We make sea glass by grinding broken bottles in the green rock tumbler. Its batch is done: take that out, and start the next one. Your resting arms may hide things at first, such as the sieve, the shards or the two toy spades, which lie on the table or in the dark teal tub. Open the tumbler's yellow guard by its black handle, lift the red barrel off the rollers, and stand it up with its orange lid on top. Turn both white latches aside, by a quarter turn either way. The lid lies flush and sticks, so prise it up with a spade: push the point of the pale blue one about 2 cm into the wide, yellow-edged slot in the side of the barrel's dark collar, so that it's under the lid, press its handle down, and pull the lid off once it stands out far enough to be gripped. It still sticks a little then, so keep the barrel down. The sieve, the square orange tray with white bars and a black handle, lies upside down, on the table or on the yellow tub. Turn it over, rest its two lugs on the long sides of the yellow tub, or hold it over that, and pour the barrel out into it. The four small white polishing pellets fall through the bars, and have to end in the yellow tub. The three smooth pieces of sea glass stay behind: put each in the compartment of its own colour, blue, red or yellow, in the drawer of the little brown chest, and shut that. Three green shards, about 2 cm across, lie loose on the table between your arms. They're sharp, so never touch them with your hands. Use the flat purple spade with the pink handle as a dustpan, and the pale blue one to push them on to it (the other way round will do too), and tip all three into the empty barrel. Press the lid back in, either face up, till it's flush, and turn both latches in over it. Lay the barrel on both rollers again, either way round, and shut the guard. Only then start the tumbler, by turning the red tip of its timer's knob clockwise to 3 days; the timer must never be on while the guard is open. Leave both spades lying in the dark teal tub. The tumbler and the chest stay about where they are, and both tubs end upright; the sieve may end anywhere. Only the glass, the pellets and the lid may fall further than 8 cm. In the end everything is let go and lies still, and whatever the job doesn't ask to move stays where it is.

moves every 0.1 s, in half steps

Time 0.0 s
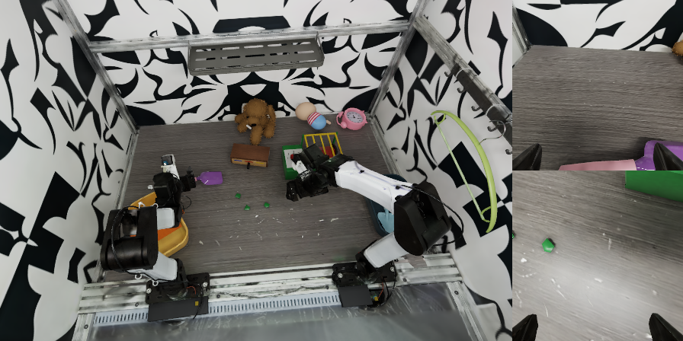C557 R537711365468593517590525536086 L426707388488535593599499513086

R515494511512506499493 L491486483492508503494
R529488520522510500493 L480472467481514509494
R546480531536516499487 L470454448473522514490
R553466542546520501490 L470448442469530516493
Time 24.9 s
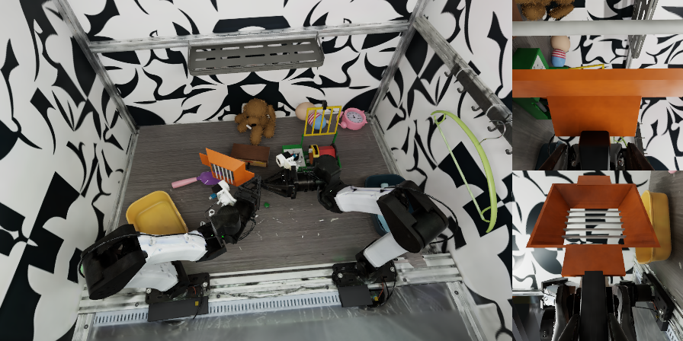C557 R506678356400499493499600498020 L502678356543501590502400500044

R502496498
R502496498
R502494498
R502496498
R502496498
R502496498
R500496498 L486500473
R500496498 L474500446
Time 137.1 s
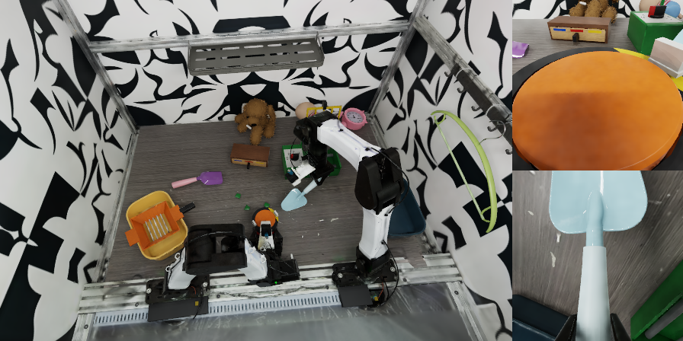C557 R552705372513597480459524588023 L507728338498526596600501502062

R479498460491498507490
R484494467491500507490
R488490469491502507490
R488490471491502507490
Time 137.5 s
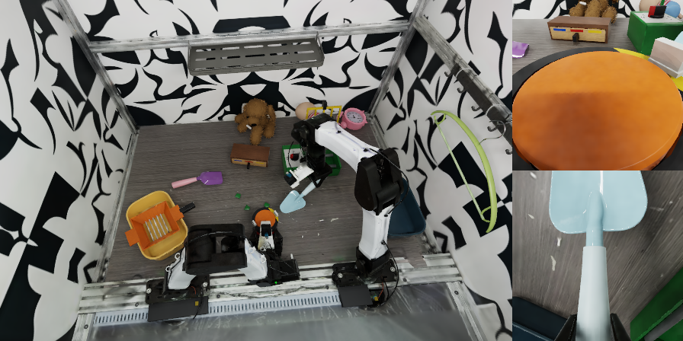C557 R551706371514597480459524588023 L507728338498526596600501502062

R488490471491502507490
R488490471491500507490
R490488469491500507490
R490490471492500505490
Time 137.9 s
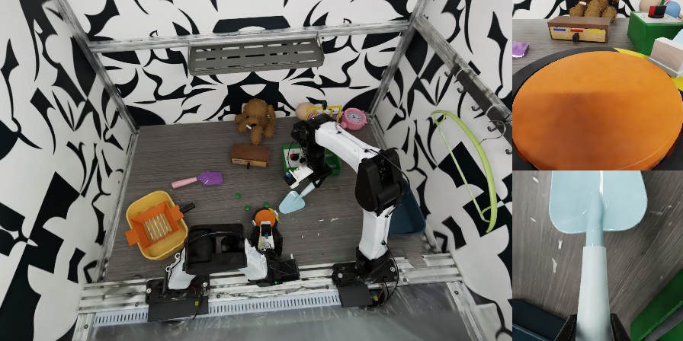C557 R550705370512597480458523588023 L507728338498526596600501502062

R494492477492502503490
R499496484492502501490
R501500490
R502500494
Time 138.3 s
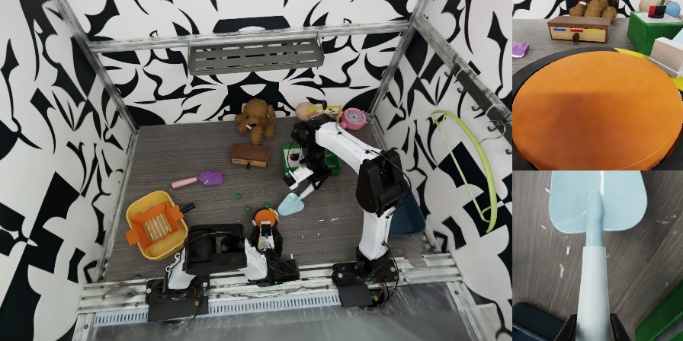C557 R550704367510597477458525587023 L507728338498526596600501502062

hold
hold
hold
R502502502
R502502502
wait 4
R496504500498502502490
R490504497494504504490
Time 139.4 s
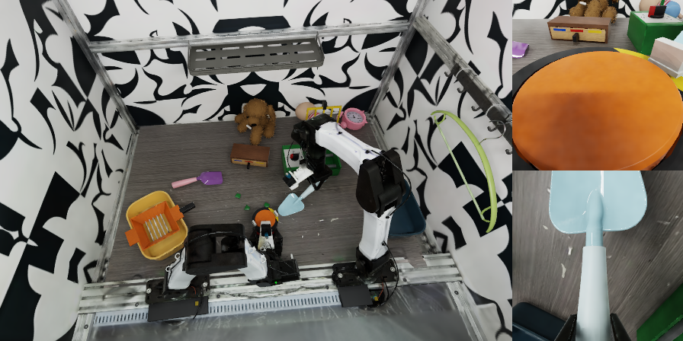C557 R550704367510597476459526587023 L507728338498526596600501502062

R488504495494504504490
R484504493494504504490
R482504493
R482504495
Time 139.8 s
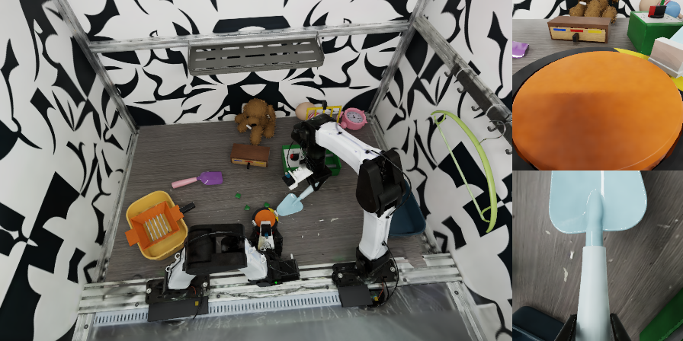C557 R549704366508596475460526588023 L507728338498526596600501502062

R484506495
R486506497
R490506499
R490506499
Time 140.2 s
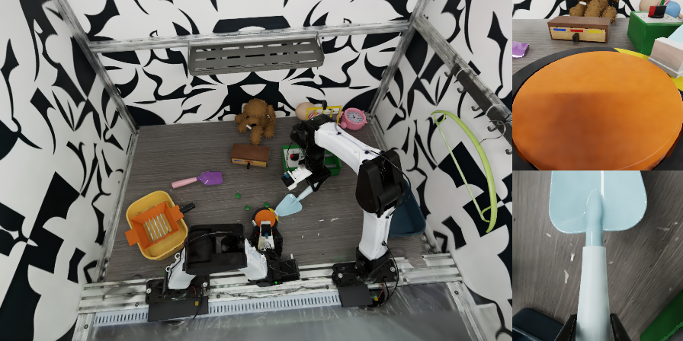C557 R548704366508596475461526588023 L507728338498526596600501502062

R490506499
R490506499
R492504499
R494502502
R496498502
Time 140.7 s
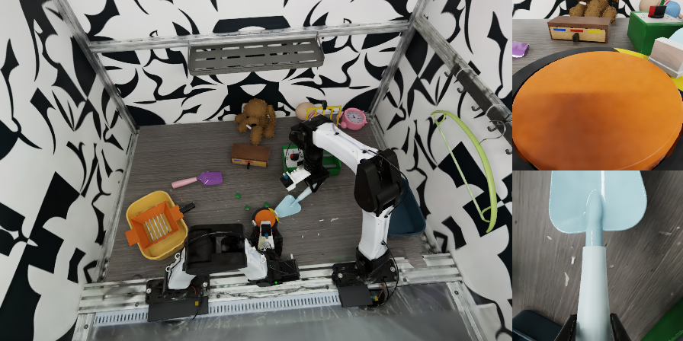C557 R547705365508596473460528587023 L507728338498526596600501502062

R498498504
R498498502
hold
hold
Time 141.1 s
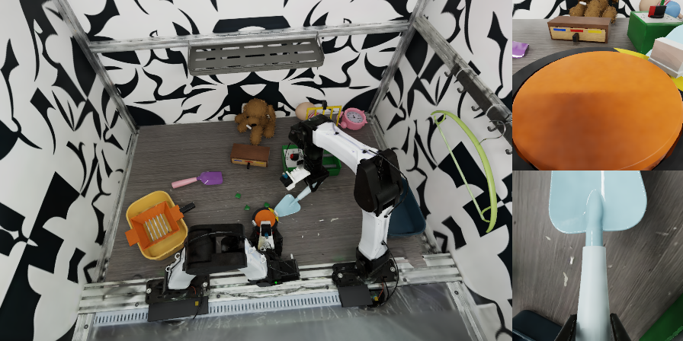C557 R547705366508596474460527588023 L507728338498526596600501502062

hold
R496500496
R490498493502498502490
R485498491
R483498489
R479500486
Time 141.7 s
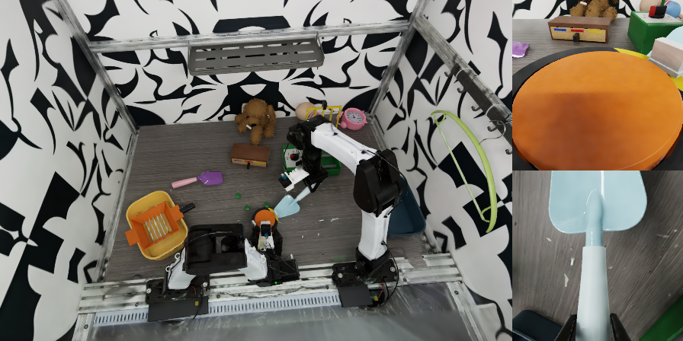C557 R546705365509596474460527588023 L507728338497526596600501502062

R475502484
R473502482
R475504484500500506490
R481506489500502506490
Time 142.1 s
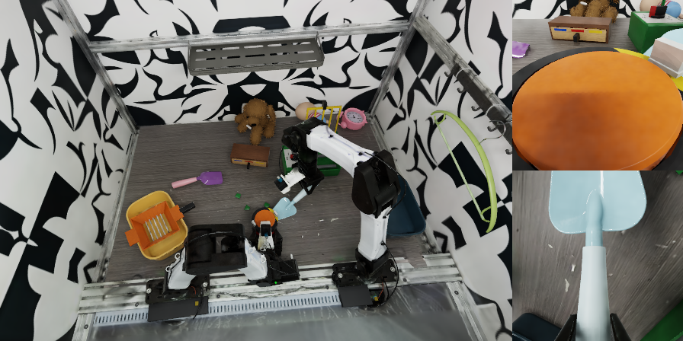C557 R543705363510596474459527587023 L507728338497526596600501502062

R485508489
R489508491
R492508493
R498506496
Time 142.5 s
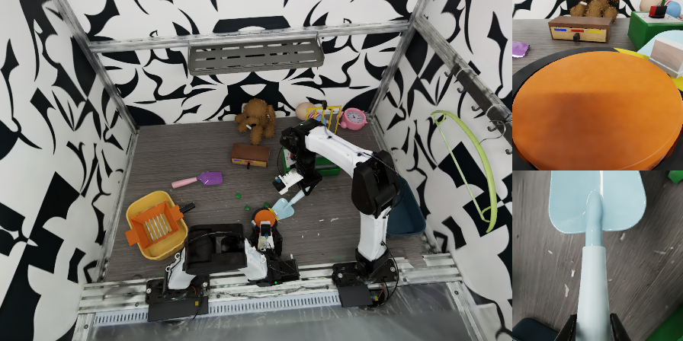C557 R541705362508596474460527587023 L507728338497526596600501502062

R500504496
R500504496
R500504496
R500504496
R500502496
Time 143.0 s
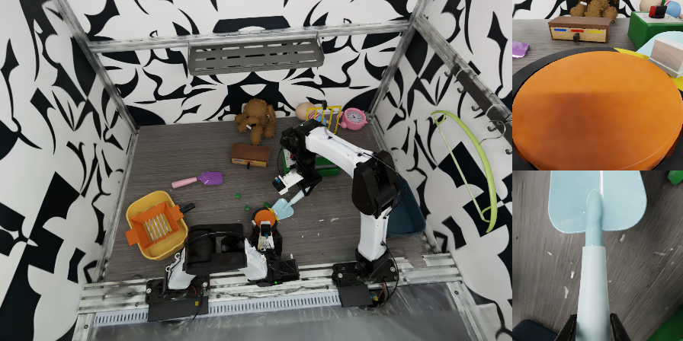C557 R541705362507596474460526588023 L507728338497526596600501502062

hold
hold
hold
hold
R500510498495500508490
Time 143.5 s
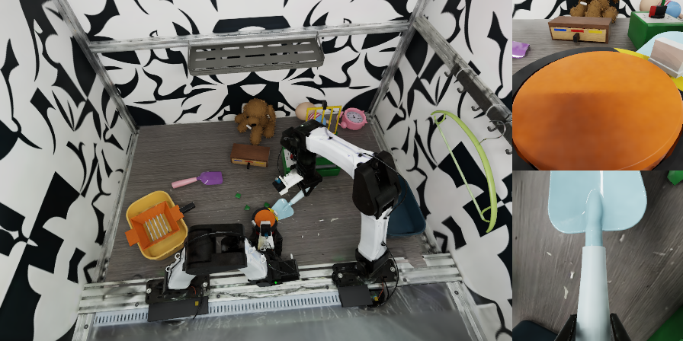C557 R541706362507597475460526588023 L507728338497526596600501502062

R502522498491500515490
R500530500486500521490
R498534502484496525490
R494534504484494527490
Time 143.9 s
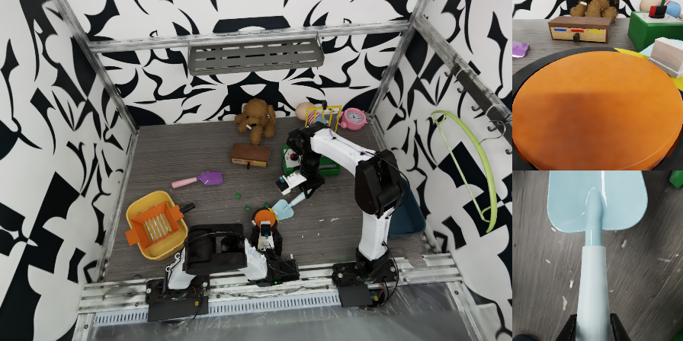C557 R542709362498595469460527587023 L507728338497526596600502502062

R494536504484494529490
R492538503482492531490
R492540503482492531490
R492540503482492533490
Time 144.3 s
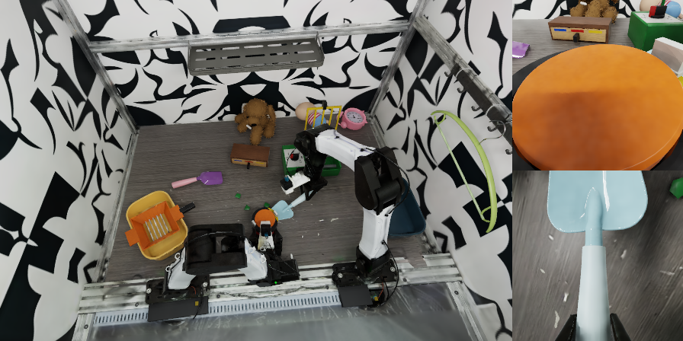C557 R542714362486591462456529585023 L507728338497526596600502502062

R492540503482494533490
R492530503488494523490
R492526503490494521490
R494524504491494519490
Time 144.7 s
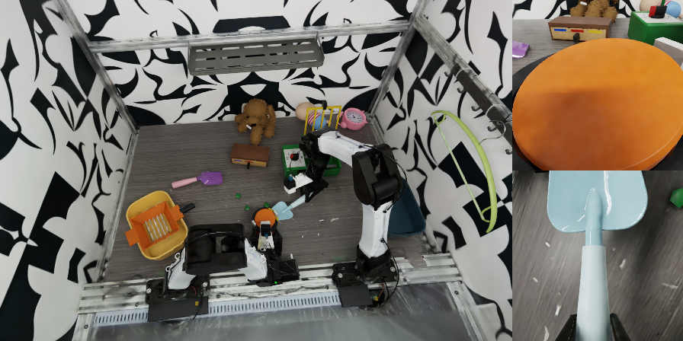C557 R542718362476587456452529583023 L507728338497526596600502502062

R494526504488494521490
R496522502491496517490
R498520502493496516490
R498518504493496516490
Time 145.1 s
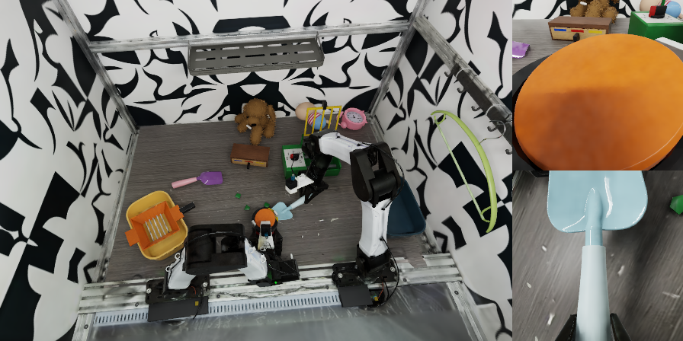C557 R542721362470583453449528582023 L507728338497526596600502502062

R500522504491496515490
R500520502489496515490
R502514502493498512490
R502510504495498508490
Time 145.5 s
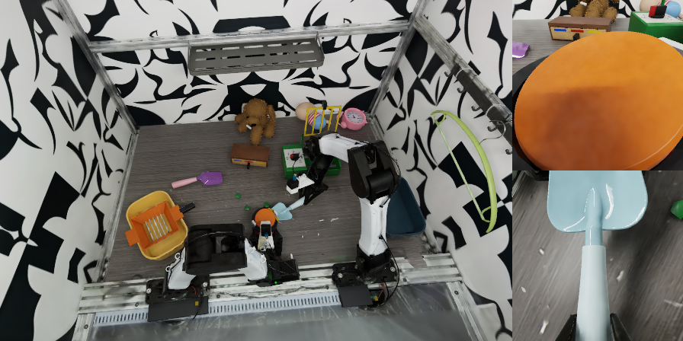C557 R541723362466580450447528580023 L507728338497526597600502502062

R504506504
R504506504
R504504502
R504504502
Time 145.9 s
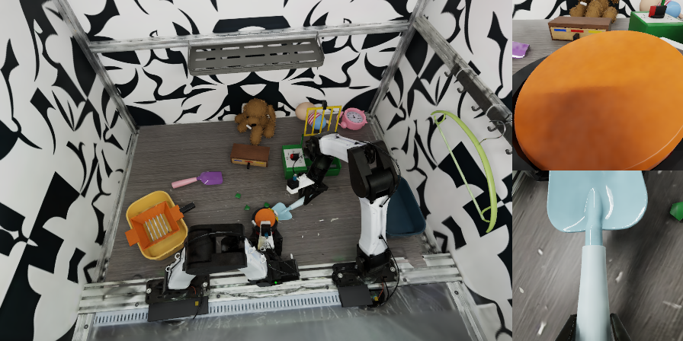C557 R541723362465579450446527580023 L507728338497526597600502502062

R504504502
hold
R504498502
R504498502
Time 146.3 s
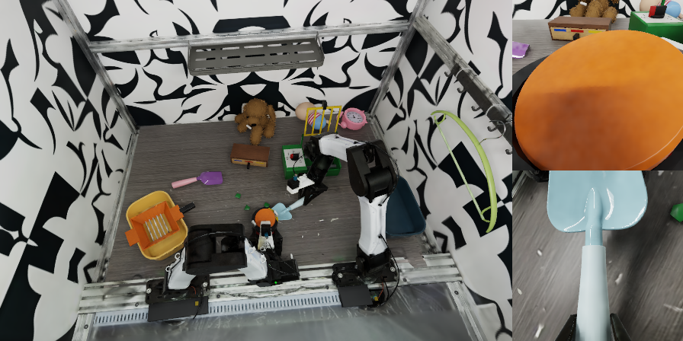C557 R541724362464578448446527579023 L507728338497526597600502502062

R504496500
R504496500
hold
hold
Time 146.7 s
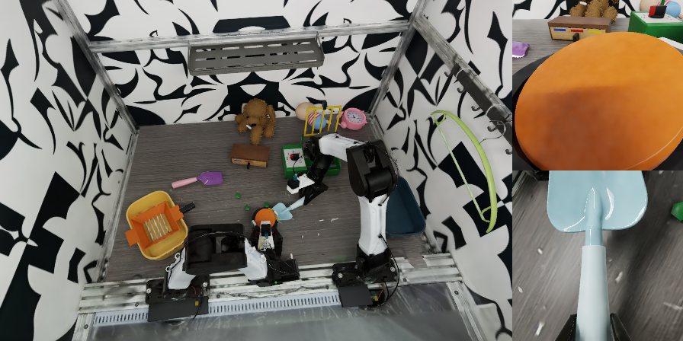C557 R541724362465578449445527579023 L507728338497526596600501502062

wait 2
R498504498498500504490
R498510498493500508490
R496514496493500510490
R494518496491500513490
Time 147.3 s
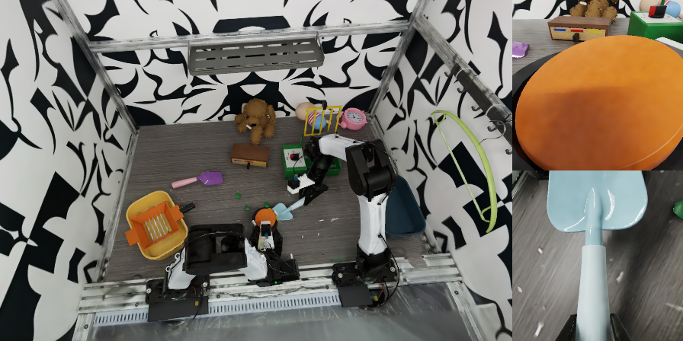C557 R542725362464577447445528579023 L507728338497526596600501502062

R492518495491500517490
R490518495491500517490
R492514495493500514490
R494508498497500510490
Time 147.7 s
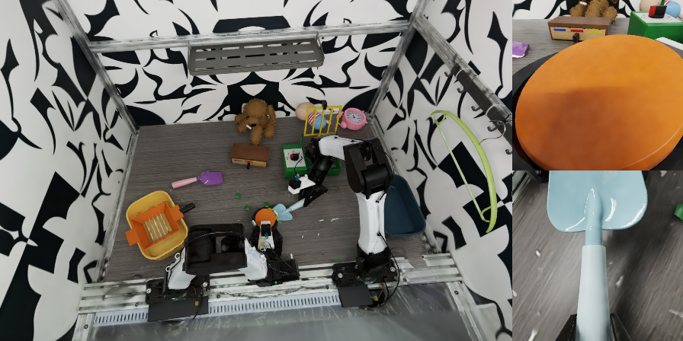C557 R541727362460573444444528578023 L507728338497526596600501502062

R494504498497500508490
R494504498497500508490
R494504498497500508490
R494504498497500508490
R494504498498500506490
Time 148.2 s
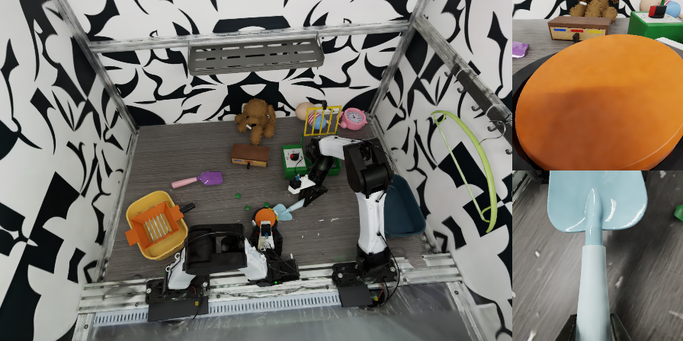C557 R541727362459572444443528577023 L507728338497526596600502502062

R496502498
R496502498
R496502498
R496502498
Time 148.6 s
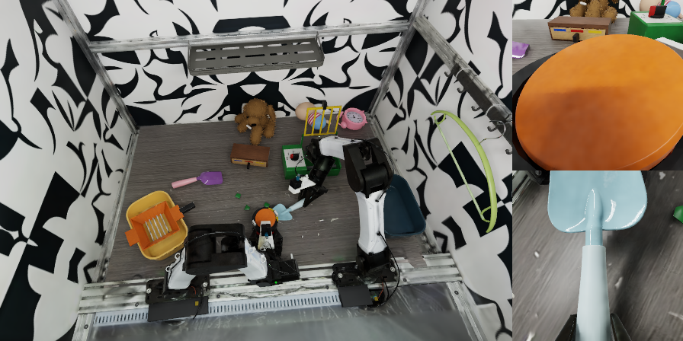C557 R541727362458571444443528577023 L507728338497526596600502502062

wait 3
R504488502507500492490
R508478505511500483490
R512466507518502473490
R515454509522502466490
R519448511527502460490
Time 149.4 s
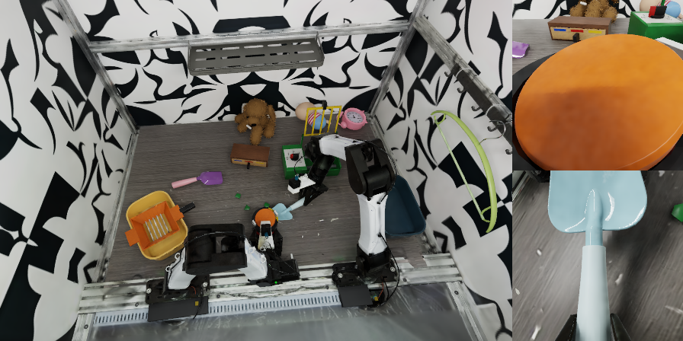C557 R541724363463576447445528579023 L507728338497526596600501502062

R521446512527502458490
R527448514525502458490
R533448518525502458490
R539448521525504460490
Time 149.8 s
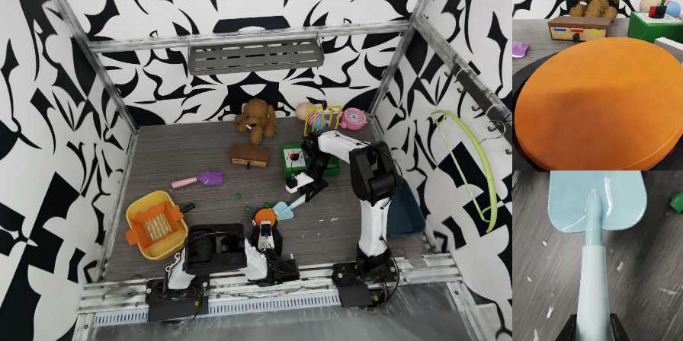C557 R543719364475585454448529581023 L507728338497526596600501502062

R542448523525504462490
R546454527522504467490
R550460534520504473490
R549462538520506479490
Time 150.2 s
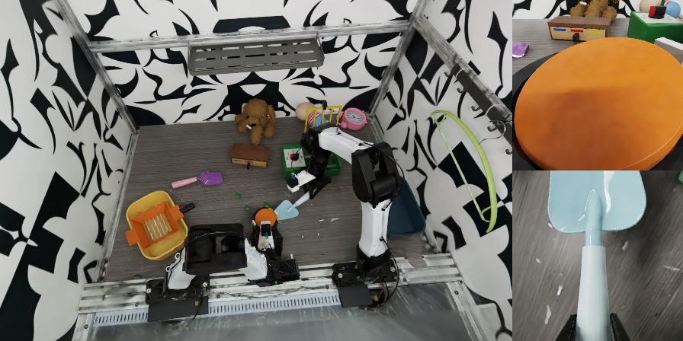C557 R547717365485589457451531581023 L507728338497526596600501502062

R549464540519506483490
R518464555517514487490
R485464567517520489490
R469470566515522489490
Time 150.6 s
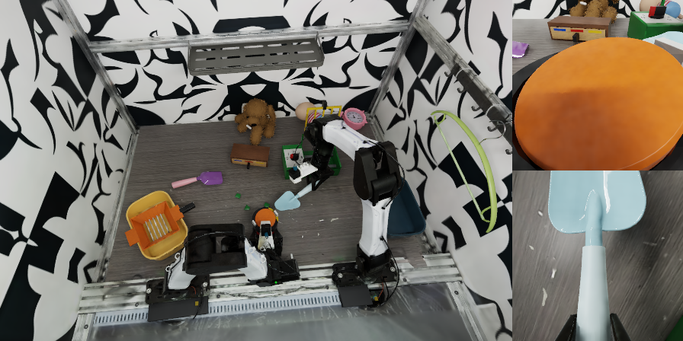C557 R548712373485592463455527585023 L507728338497526596600501502062

R456480557509528489490
R446482552503534490490
R434476559505538492490
R453478545504532494490
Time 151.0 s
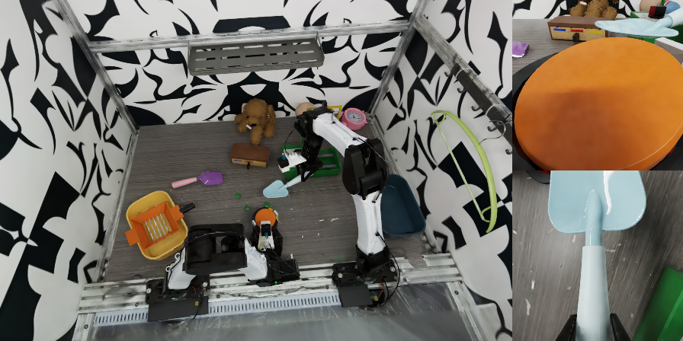C557 R539711382482592466466527590023 L507728338497526596600501502062

R449478537504538494490
R442478532502544494490
R439478536506542496490
R427480533506548498490
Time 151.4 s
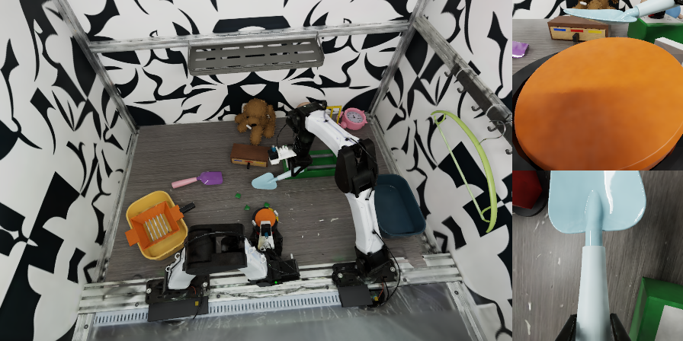C557 R531710385477592467480528594023 L507728338497526596600501502062

R422478531506556498490
R412478532508562499490
R403480533510566501490
R404482527512568503490
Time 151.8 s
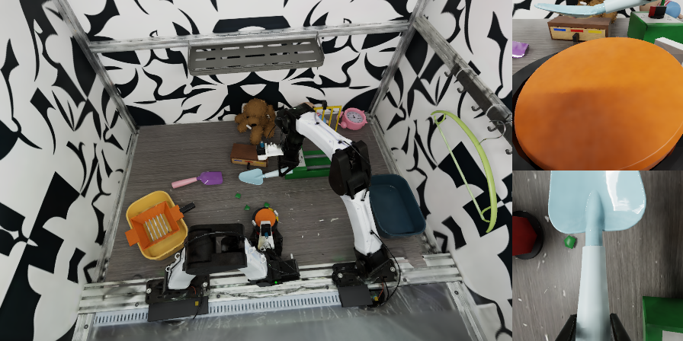C557 R520709385472592471503531595023 L507728338497526596600501502062

R406480527514570505490
R408480522516570505490
R409468518518570507490
R409452518523572510490
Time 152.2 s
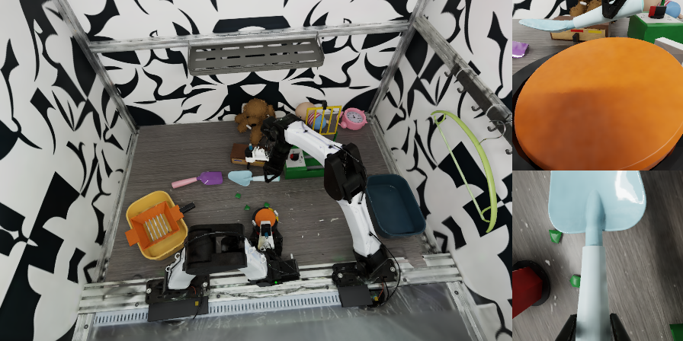C557 R508714381469592475529534589023 L507728338497526596600501502062

R408444522527572512490
R410444524529574510490
R408448528529574512490
R410450526527574512490
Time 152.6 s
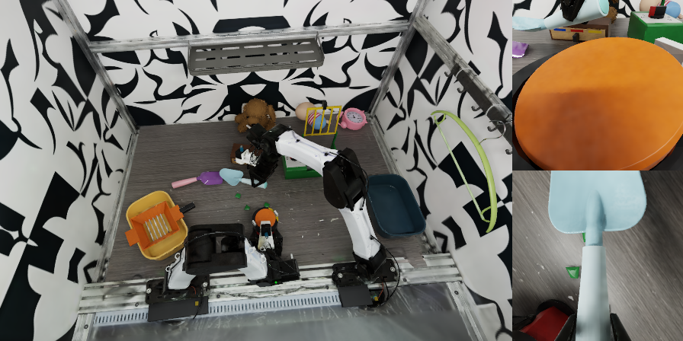C557 R497713376466593486553531579023 L507728338497526596600501502062

R412450524527576512490
R415450518529576514490
R415448512529578516490
R418450502529578518490
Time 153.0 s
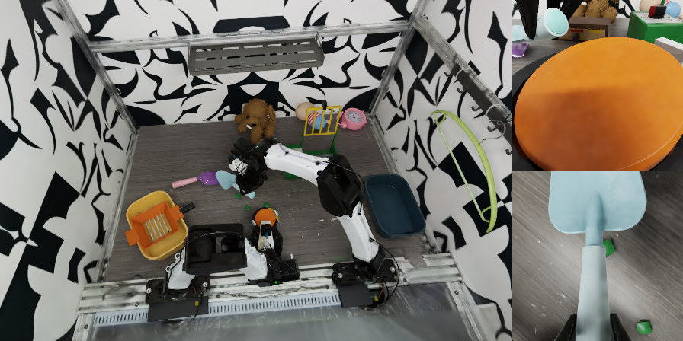C557 R488717369469595496573526563023 L507728338497526596600501502062

R418450498531578520490
R424452493531578522490
R427454489531576522490
R438448504530566524490
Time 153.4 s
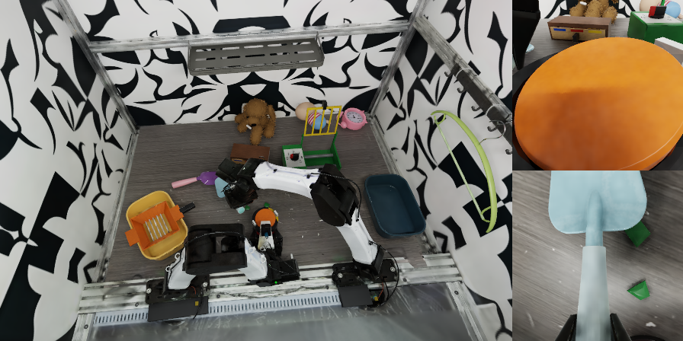C557 R480721358473596507588521543023 L507728338497526596600501502062

R444450502530560526490
R452460497530558526490
R453466483528558526490
R454452497528548528490
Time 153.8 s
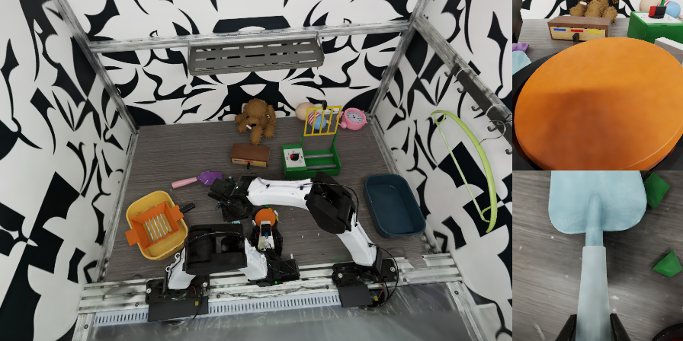C557 R478726349478596515594517528023 L507728338497526596600501502062

R450448496528546530490
R454454495528546530490
R459464485528546528490
R459462489526540528490
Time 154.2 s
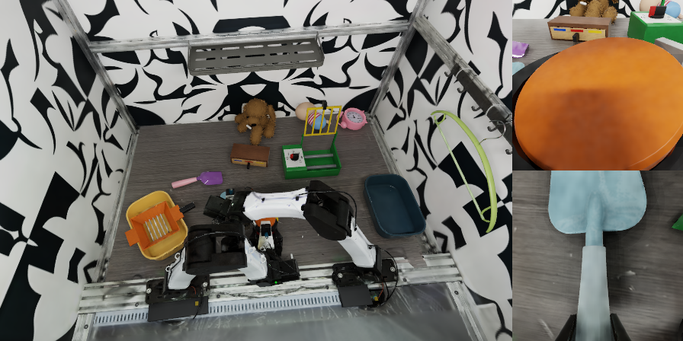C557 R477729341480596521597517517023 L507728338497526596600501502062

R456464501526536530490
R461472515522534528490
R465478520522530526490
R468478522520526523490
